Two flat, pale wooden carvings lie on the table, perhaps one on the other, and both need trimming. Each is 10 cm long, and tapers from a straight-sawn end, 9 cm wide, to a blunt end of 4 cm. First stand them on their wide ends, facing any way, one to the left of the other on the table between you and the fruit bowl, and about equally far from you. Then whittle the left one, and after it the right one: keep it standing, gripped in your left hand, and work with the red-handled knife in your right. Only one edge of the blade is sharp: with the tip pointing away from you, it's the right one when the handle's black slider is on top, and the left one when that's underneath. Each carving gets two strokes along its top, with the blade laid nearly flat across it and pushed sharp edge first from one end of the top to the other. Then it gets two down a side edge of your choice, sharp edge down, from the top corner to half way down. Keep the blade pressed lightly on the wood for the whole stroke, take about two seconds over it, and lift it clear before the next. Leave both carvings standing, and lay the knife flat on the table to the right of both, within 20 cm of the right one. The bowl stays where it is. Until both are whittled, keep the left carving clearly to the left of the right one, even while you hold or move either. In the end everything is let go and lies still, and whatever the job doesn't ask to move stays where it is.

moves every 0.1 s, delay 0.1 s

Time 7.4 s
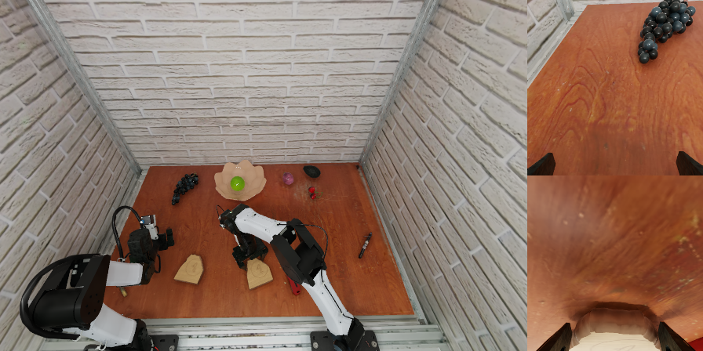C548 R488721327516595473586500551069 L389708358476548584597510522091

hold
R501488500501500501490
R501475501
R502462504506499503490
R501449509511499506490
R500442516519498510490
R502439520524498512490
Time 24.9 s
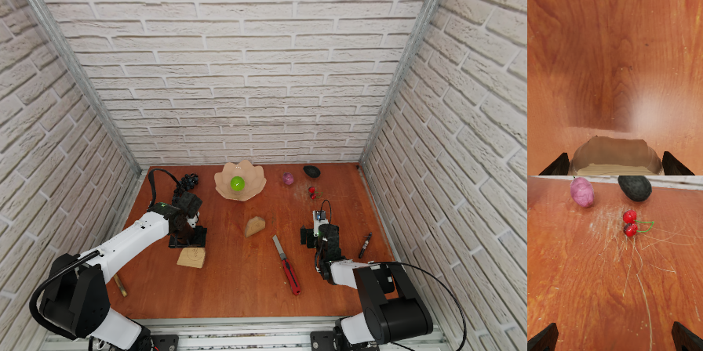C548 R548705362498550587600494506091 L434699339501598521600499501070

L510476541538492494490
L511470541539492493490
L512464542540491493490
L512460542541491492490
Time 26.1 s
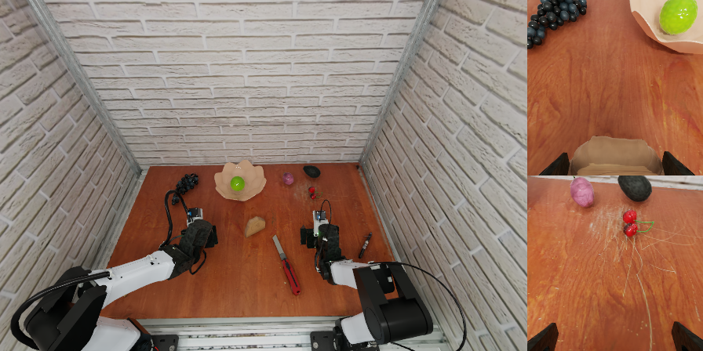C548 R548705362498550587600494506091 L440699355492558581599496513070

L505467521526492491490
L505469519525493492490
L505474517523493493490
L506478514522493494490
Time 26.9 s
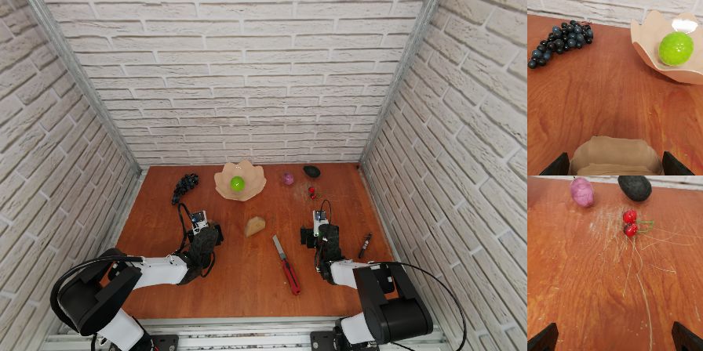C548 R548705362498550587600494506091 L441699360486540590598492519070

L501475506512497494490
L501477506511497495490
L502479505510498495490
L502482504508499495490
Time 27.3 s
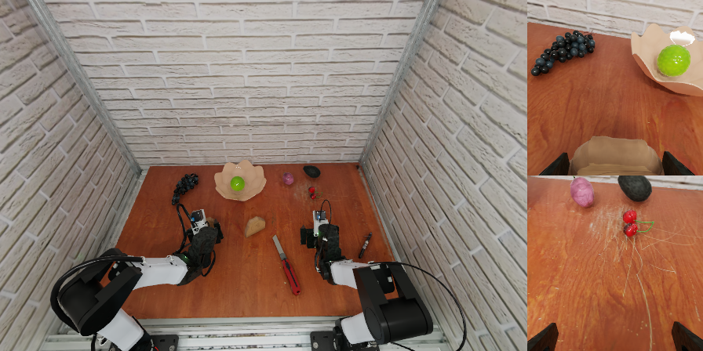C548 R548705362498550587600494506091 L441697361485536592597490520070

L502486503506500496490
L502489503504500497490
L502492502503500498490
L502494501
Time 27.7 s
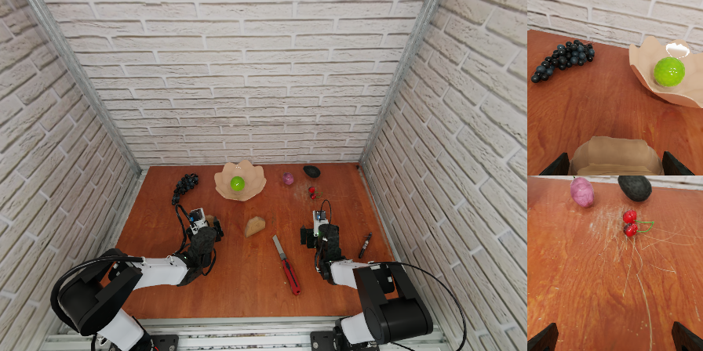C548 R548705362498550587600494506091 L441694362485532593597487520070

L501496501
L501497500
L501498500
hold
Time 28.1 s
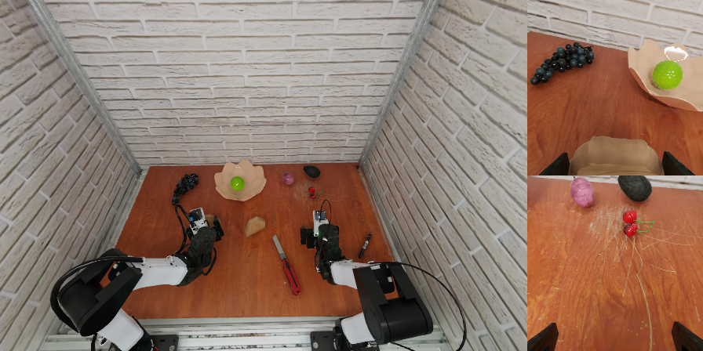C548 R548705362498550587600494506091 L441693362485531594597486520070

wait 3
L500508500
L499514501500500499490
L499515501
L499521500
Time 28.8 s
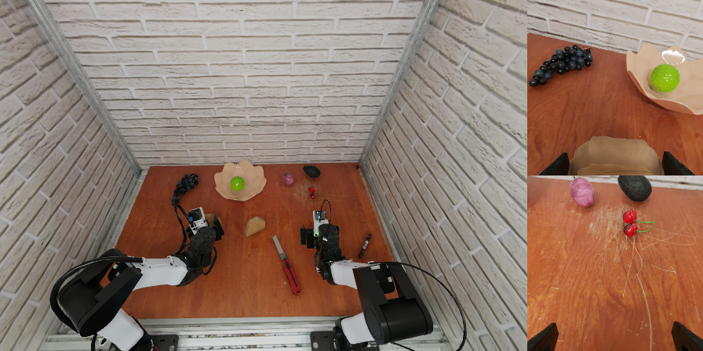C548 R548705362498550587600494506091 L442693362485530594597484520070

L498522500
L498521500
L498520500
L498516500
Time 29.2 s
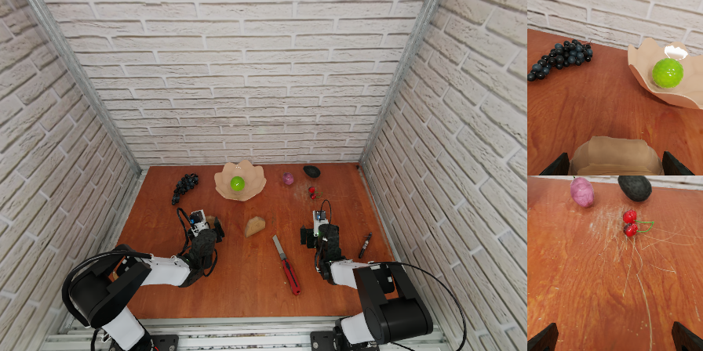C548 R548705362498550587600494506091 L442697362485530594597485520070

L498516500
L498517499
L498519499
L498517499
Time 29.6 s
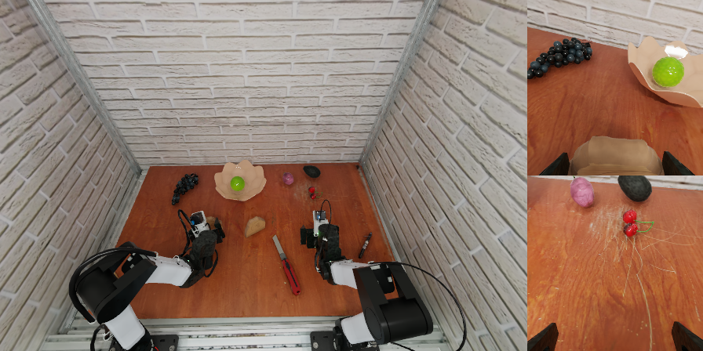C548 R548705362498550587600494506091 L442699362485529594597484520070

L498514499
L498511499
L497512499
L497513499497500500490
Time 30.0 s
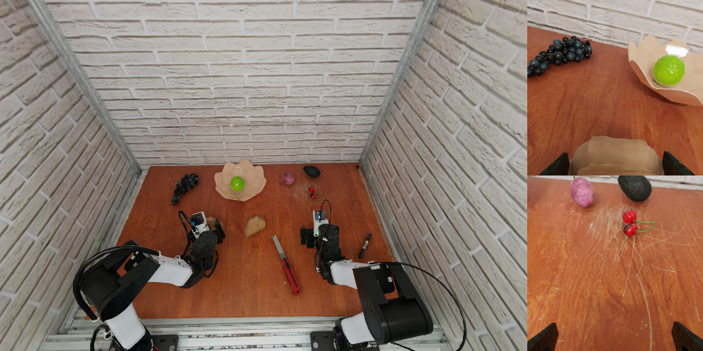C548 R548705362498550587600494506091 L442699363486529595597484520070

L497513498497500500490
L499511498497501500490
L499507499
L500503500
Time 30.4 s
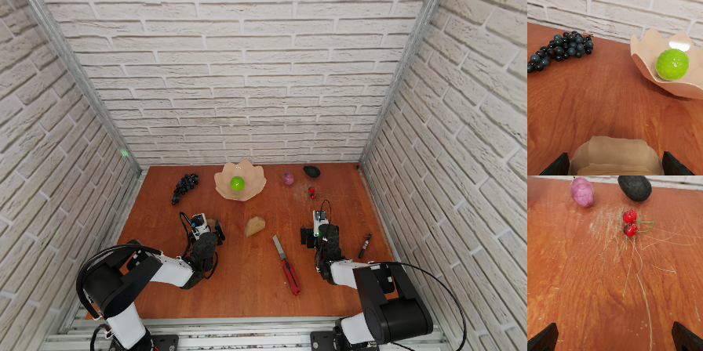C548 R548705362498550587600494506091 L442702362486531594597485520070

L500503500
L499503500
L499503500
L500503500
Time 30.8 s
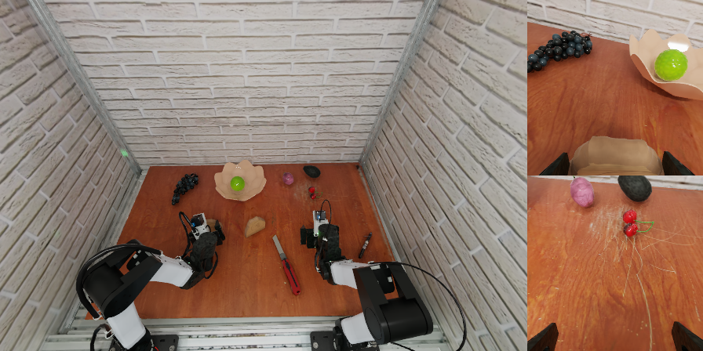C548 R548705362498550587600494506091 L442702362486530594597484519070

L500503499
L500503499
L499503499
L500503499
L500503499
R491501488497498500469 L500501500499500501523
R483502475494496500469 L500500501499500501523
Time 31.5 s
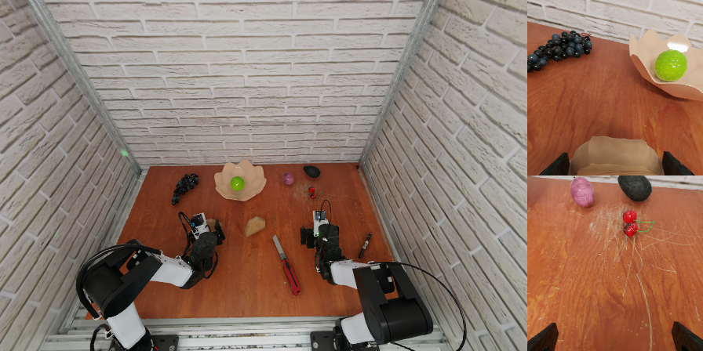C548 R548705362498550587600494506078 L442702362486530594597484519071

R483502474493496500483 L500499501499500501521
R483506469491497500500 L500496501
R483513465488497500500 L500494502
R481518458486497500500 L500493502
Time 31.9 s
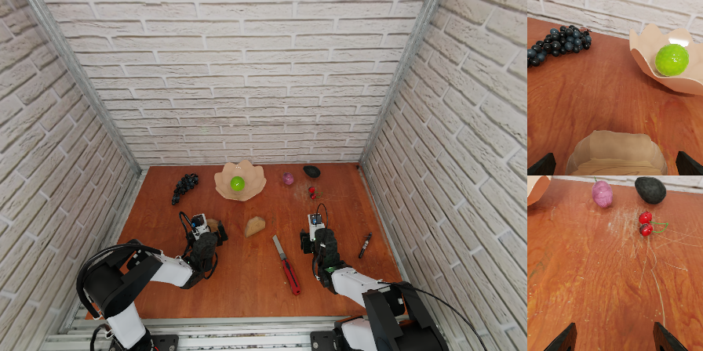C548 R540702353491551585599494514061 L442703362487533594597484519091

R480517456486496500500 L501489496
R483517455485497499500 L501486490
R485519454485497499500 L502483484
R486519453484497499500 L501479481503500500500
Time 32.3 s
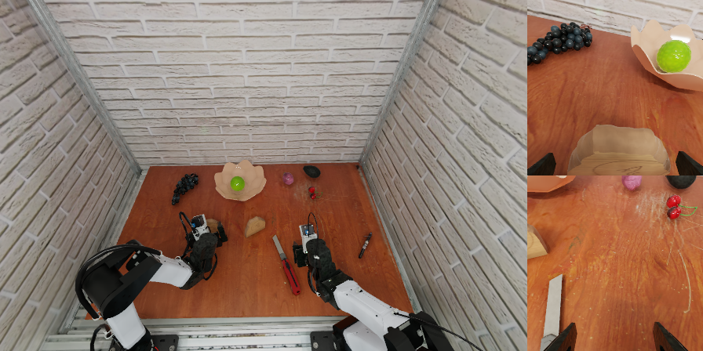C548 R531702341482557580597497524061 L442703360487534593597485518091

R488520452484497498500 L499479481503500500500
R489519452484498497500 L497481481502501501500
R492519451484498497500 L493485486501505502500
R494518452484498497500 L491487490501510503500
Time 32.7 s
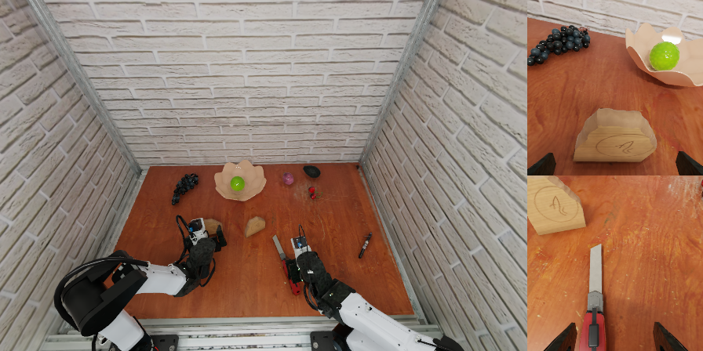C548 R523704327473564572594501534061 L442699354491534594598484515091

R500515463487500496500 L494490495500511504500
R506512478490503496500 L494491501500516505500
R510508491494505496500 L496489504501522505500
R509505497496505496500 L495491504501527506500
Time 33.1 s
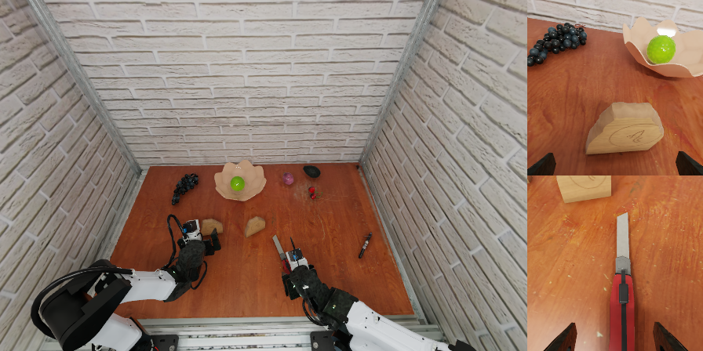C548 R521707318471570566593504537061 L437700353500538592599487505091

R506502499498503497500 L499488504502530505500
R505501500498503497500 L506486504503533505500
R505500500498503497500 L508486503503534505500
R503500500499502498500 L508489501503535506500
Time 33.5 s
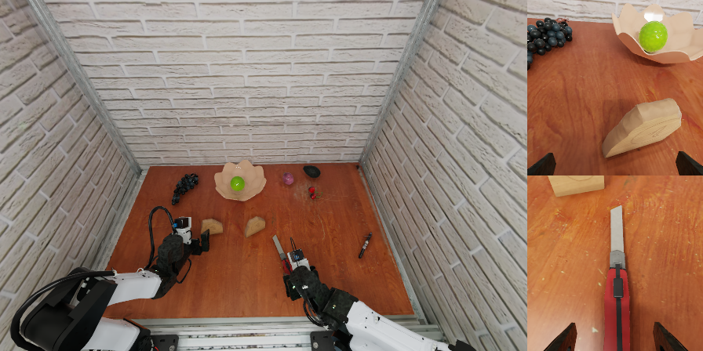C548 R522708317474571565594503534061 L432701355520542589598489483091

R502498501 L507490500503535507500
R500497501 L506488502504536506500
R499497501 L505486503505536505500
R499497501 L502490502505537504500
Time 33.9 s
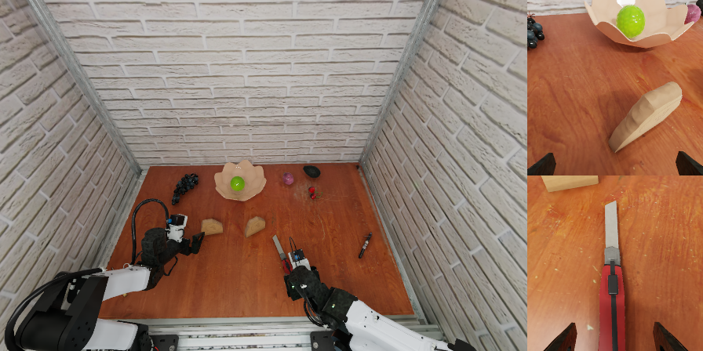C548 R523708318476572565594502533061 L428701356541545579591490459091

L501496499504537504500
L500499497504537503500
L500499495505537501500
L501500494507536499500
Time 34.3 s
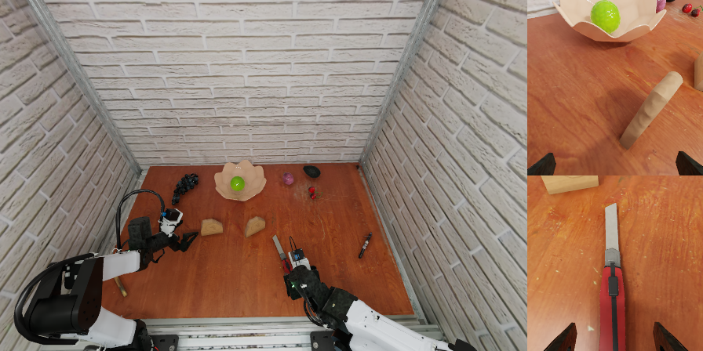C548 R523707318476572565594502533061 L423702358561547564576491435091

L501502492507535497500
L504503491508535494500
L506503491509534492500
L509499489508525493500
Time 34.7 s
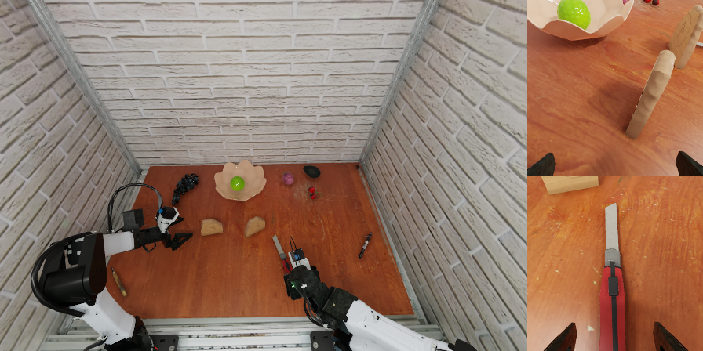C548 R523707318476572565594502533061 L421706361578543545553492416091

L511498486508522492500
L511496486508519492500
L509497493508519491500
L507496493506514492500
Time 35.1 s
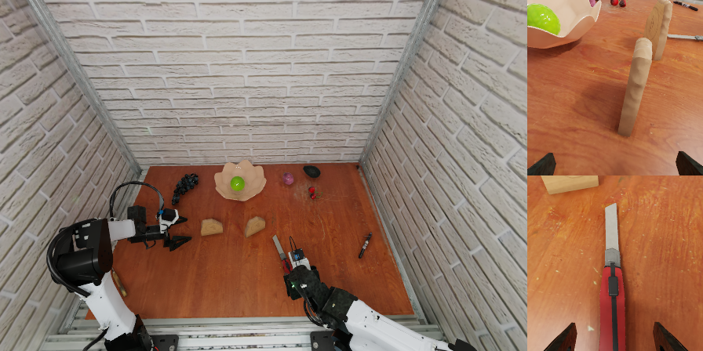C548 R523707318476572565594502533061 L422709360587538532536495407091

L508495491505513491500
L508494491505513491500
L507495494505513490500
L507493493504509491500
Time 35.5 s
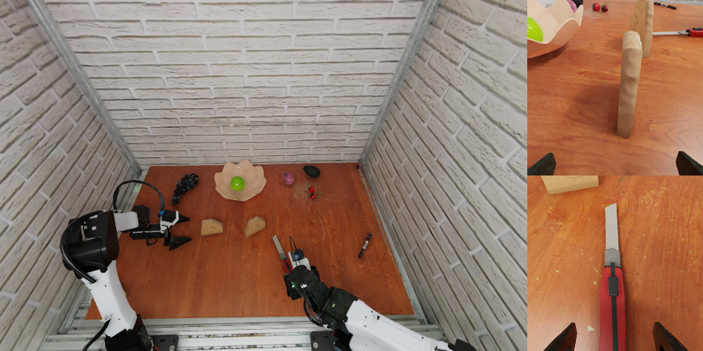C548 R523707318476572565594502533061 L423711361592533523524500403091

L507490490502506492500
L506486490501503494500
L505487495500501494500
L504488497500500495500
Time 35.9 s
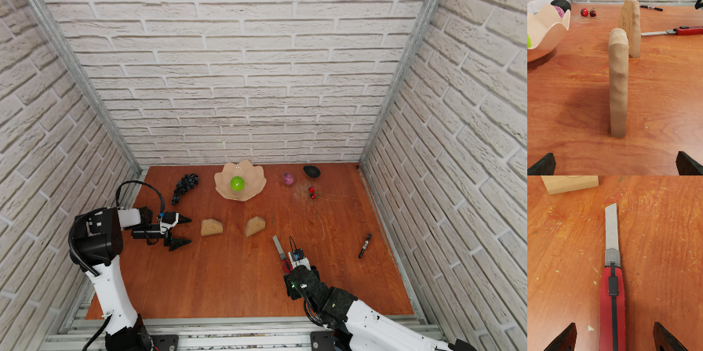C548 R523707318476572565594502533061 L424711359593531519519501402091

L504488498499500495500
L503490498499500496500
L503492498499500497500
L502494499
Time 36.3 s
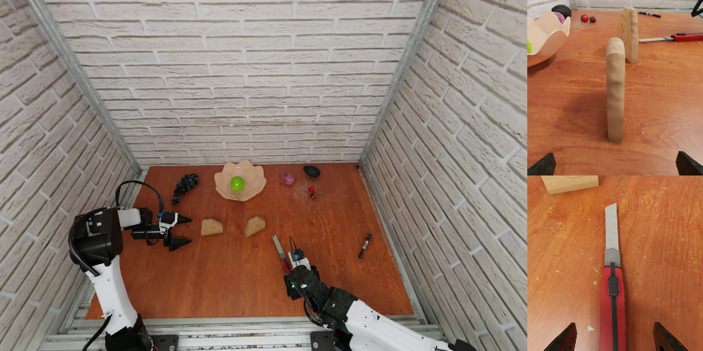C548 R523707318476572565594502533061 L424709358594527519520500402091

L501496500
L500498501
hold
L500498501
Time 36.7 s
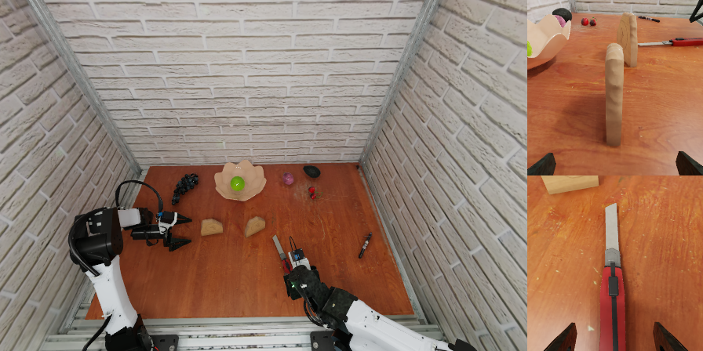C548 R523707318476572565594502533061 L424709358595526519520499402091

hold
R498508503499500500494
R496516506499501499494
R494522508
R496525508
R496517509
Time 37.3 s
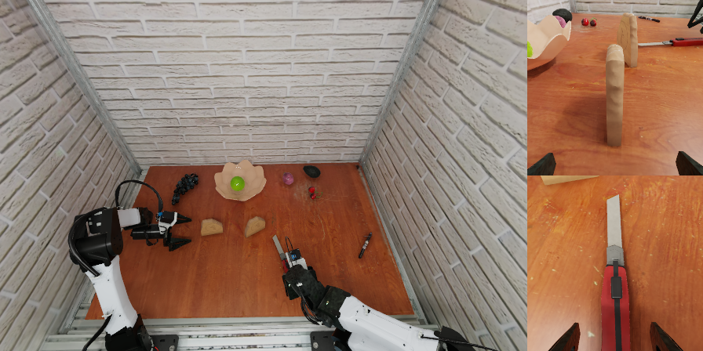C548 R522714318478575562594500533056 L424708358595526519520499402091

R495510510503501503500
R495505510504500503500
R497507507503500502500
R499508505
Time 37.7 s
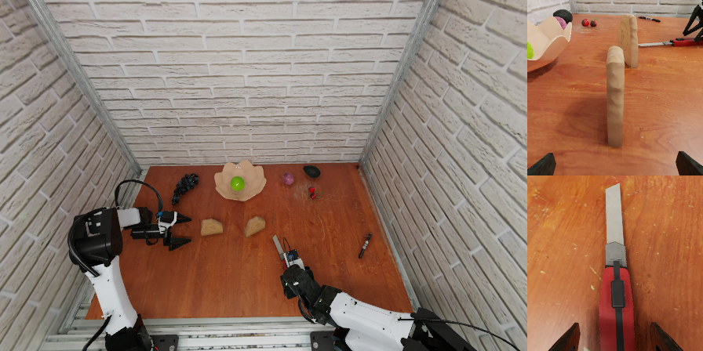C548 R521717321477574564594501533056 L424708358595526519520500402091

R499508504
R500508504
R500508504
R501506502
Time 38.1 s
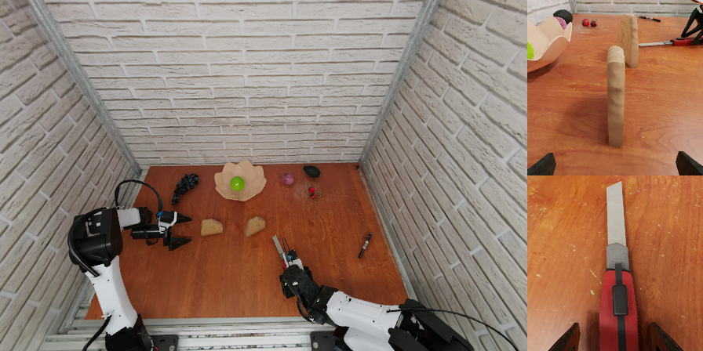C548 R520720322477573564594501533056 L424708359594527519520500402091

R501504501
R502502501
R502503500
R503504499
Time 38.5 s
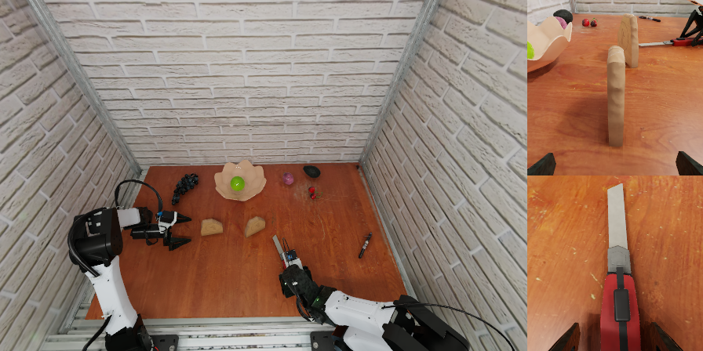C548 R519720322476572565594502533056 L424708359594527519520500402091

R504504499
R504504499
R502502500
hold
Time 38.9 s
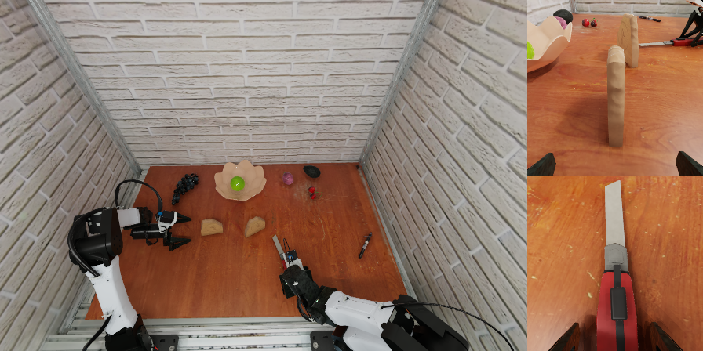C548 R520721322477573564595501533056 L424708359594527519520500402091

hold
hold
hold
R500500500500500500460 L500502499500501500460
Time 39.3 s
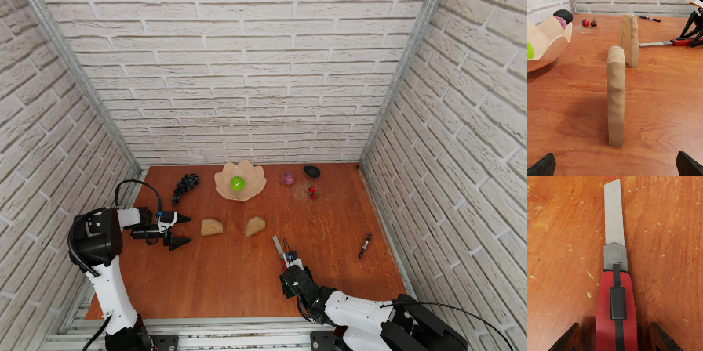C548 R520721322477573564594501533056 L424708359594527519520500402091

R500500500500500500460 L500502499500501500460
R500500500500500500463 L500502499500501500478
R500500500500500500471 L500502499
R500492500500500500471 L500502500
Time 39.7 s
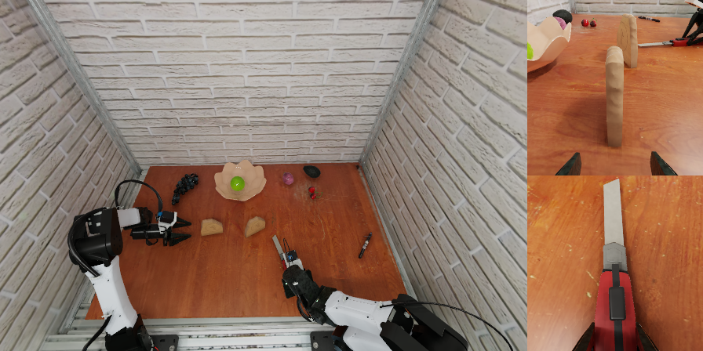C548 R520721322477573564594501533029 L424708358595526519520500402051

R500484500500500500471 L500502501
R494471498500501501490 L500503501
R486459499500502502490 L500504500
R486463499 L500504499
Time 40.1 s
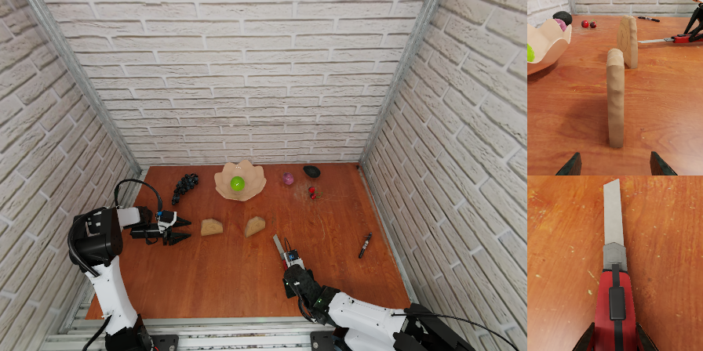C548 R518714321475572565594502534029 L424707359595526519519501402051

R485467497500505501490 L500504499
R486472493499507500490 L500503499
R480467492500508501490
R486472498501508502490
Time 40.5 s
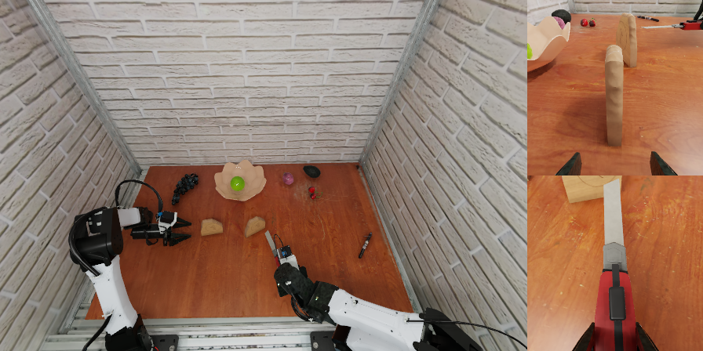C548 R510705319473572564594504535029 L424708358595526518519500402051

R485473501502509502490
R483474501501510502490
R473468500502509502490
R478470502502508503490
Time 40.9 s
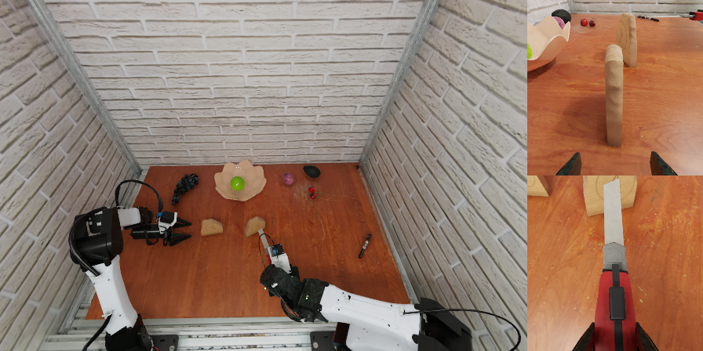C548 R502698318474572565595506532029 L424708358595526518519500402051

R478474506502509503490
R477479508501509502490
R468478510500509502490
R474479508501507503490
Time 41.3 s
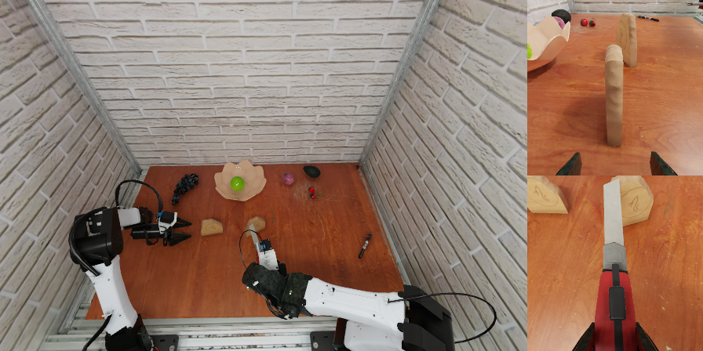C548 R493693319476572565596508527029 L424708358595526518519500402051

R474481511501507503490
R473485513500507502490
R464485515499507502490
R472486512500506502490
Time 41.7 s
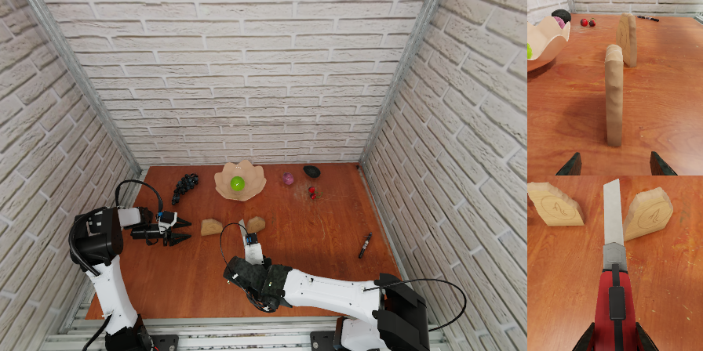C548 R482690323477572565597510523029 L424708358595526518519500402051

R472486512500505502490
R471487512499505502490
R463487515499505502490
R472490511499504502490
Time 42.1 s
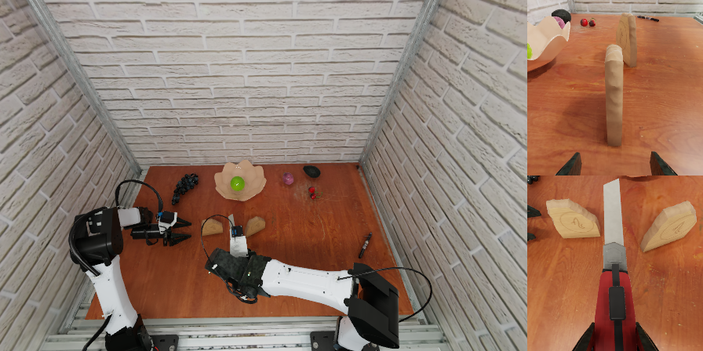C548 R470688327477573565597513520029 L424708358595526518519500402051

R472491510498504502490
R471490510498504502490
R466489512498503503490
R471491509498503502490
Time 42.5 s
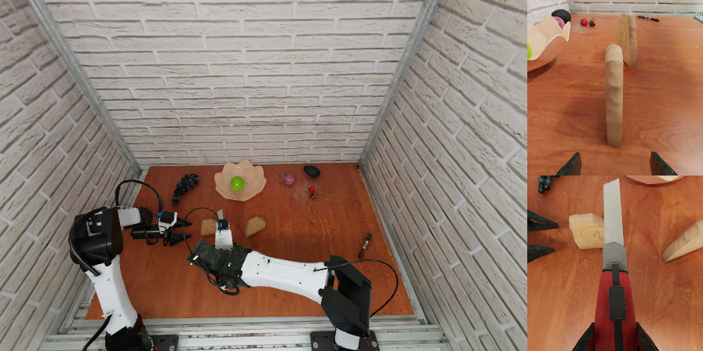C548 R459686331476573564597516518029 L424708358595527518519500402051

R478492506498503501490
R482492504498503501490 L501501500
R486493504498503501490
R489494502
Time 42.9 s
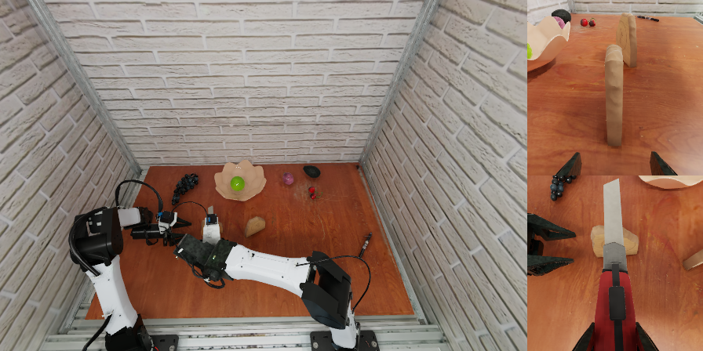C548 R452685333476573564597518516029 L424709358595527518519500402051

R491495502
R492495501
R492494501
R492494501
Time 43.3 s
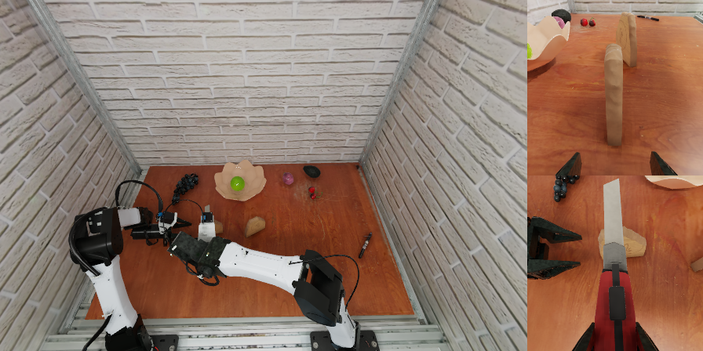C548 R449685334477574563597518516029 L424709358595527519519501402051

R492493502499502501490
R495494500
R497495500
R499495499
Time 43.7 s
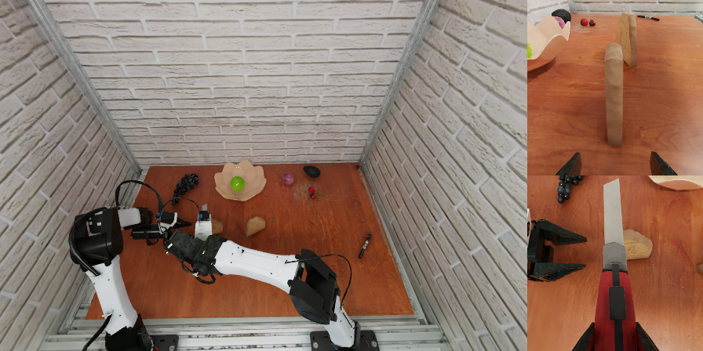C548 R447685335476574563597518515029 L424709358595527519519501402051

R499495499
R499495499
R499495499
R500495499
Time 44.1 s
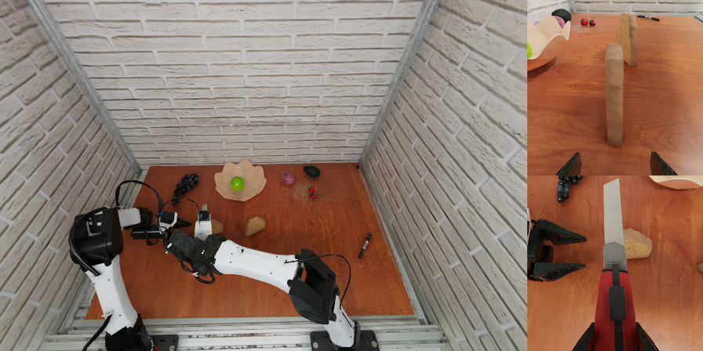C548 R447684335476574563597518515029 L424709358595527519519500402051

R501497499
hold
hold
hold
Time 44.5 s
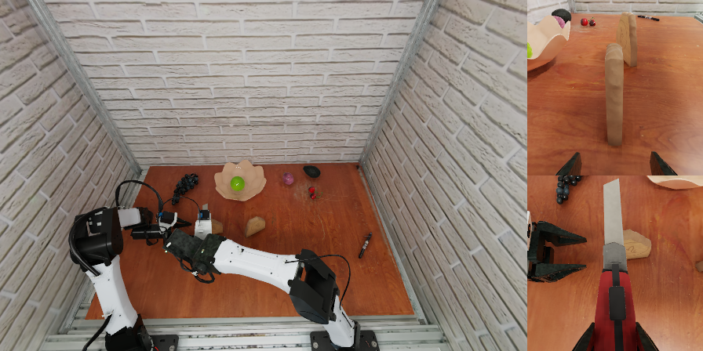C548 R447684335477575562597519514029 L424709358595527519519500402051

hold
hold
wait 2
R497505505 L508501501500500500491
R495512508502500500490 L517502503500500500491
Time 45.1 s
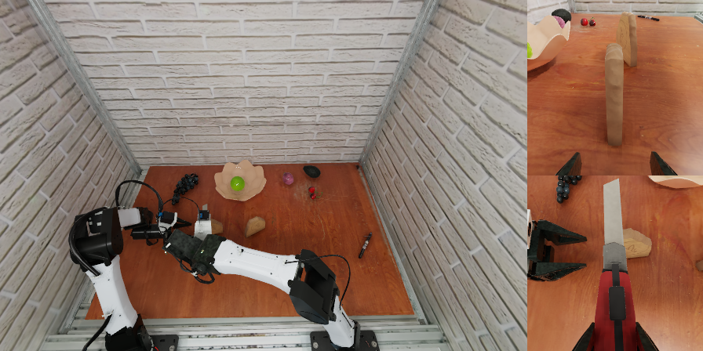C548 R447684334477575562597518514030 L425709358595527519519500402047

R492516509 L523502505501500500495
R491516508 L522497510504500500500
R492513506 L517490515507499500500
R494509505 L510486517508498500500
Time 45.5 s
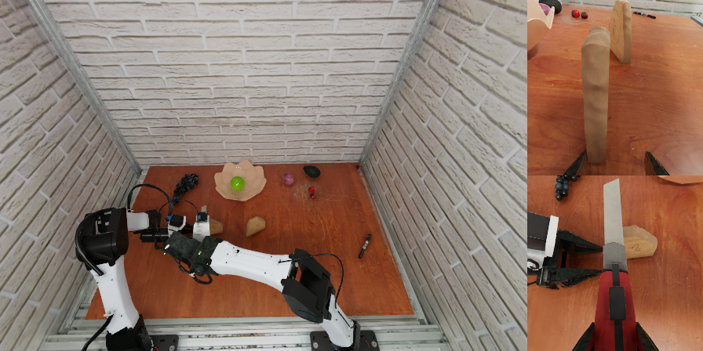C548 R444689335477575562597518514029 L433714357595528515518494402043

R495505505 L508485515508498499500
R495503504 L508486513507498499500
R495503504 L508486511507499499500
R494503503 L509485511507500499500
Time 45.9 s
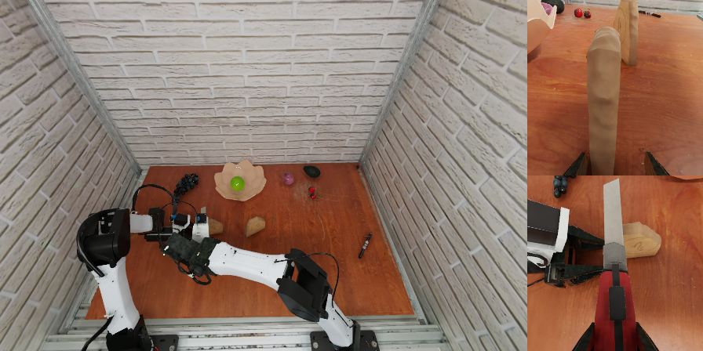C548 R444691336478575563597518514029 L435715358594528517519494402043

R494503503 L508485511508500499500
R494502503 L507485510507500499500
R495500502 L504485509507500499500
R496499502 L502483509507500499500
